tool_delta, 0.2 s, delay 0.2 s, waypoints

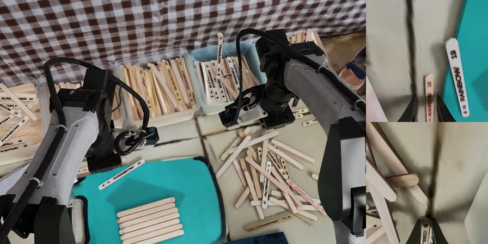R 195 745 360, 0 100 1, -29 -1 96, 12. L -159 741 265, -1 100 0, 27 0 -96, 24. Camera 758, 1 90 43, 100 -1 0

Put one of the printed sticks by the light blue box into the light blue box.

R491496503502501503499 L500500507500500500501
